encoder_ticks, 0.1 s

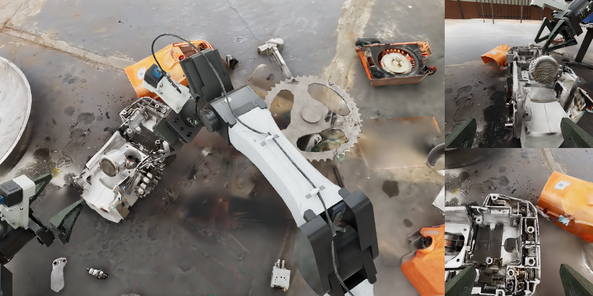R joints 34 137 128 -41 -19 -20, 476 100 141, 33 61 -72, 88 -47 0, 91. L joints 28 76 12 45 59 14, 306 290 125, 83 -53 -17, -54 -84 4, 91. Camera 63 -29 800, 47 3 -88, 5 -100 0
2440,3604,3505,1582,1837,1816,91,2366,2917,2184,2565,2720,2210,91

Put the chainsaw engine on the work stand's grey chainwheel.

2450,3606,3506,1594,1842,1827,92,2362,2901,2175,2565,2696,2225,91
